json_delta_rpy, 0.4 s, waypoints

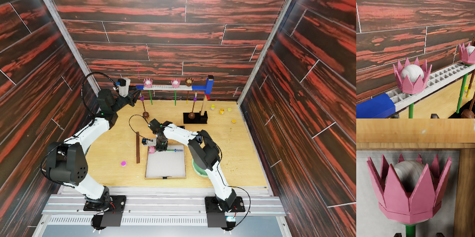R 304 53 34, 2 21 -98, 100 4 3, 28. L 498 168 346, 81 -59 1, -59 -81 1, 26. Camera -112 -47 859, 63 -2 -78, 0 -100 2

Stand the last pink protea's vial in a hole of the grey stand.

{"right": {"position": {"x": -6.0, "y": -4.6, "z": -6.1}, "rotation": {"roll": -1.4, "pitch": 1.6, "yaw": -0.8}}, "left": {"position": {"x": -0.1, "y": 0.6, "z": 0.2}, "rotation": {"roll": 0.3, "pitch": -0.2, "yaw": 0.1}, "grip": 0.30}}
